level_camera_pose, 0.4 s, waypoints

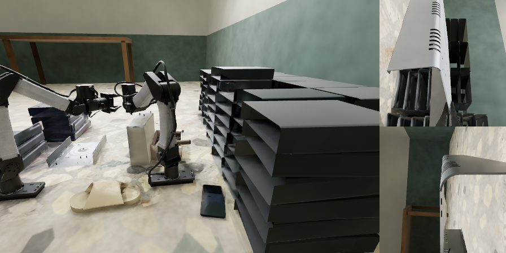R -255 230 1069, 27 3 96, 8 100 -6, 3. L -392 233 1006, 50 5 86, 5 -100 4, 51. Camera 514, 0 36 93, 100 0 0
R436557517527503596508600494003 L402558502550505586505400504051

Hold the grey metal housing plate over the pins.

R435555516525501597502600498000 L403555503550502587501400502051
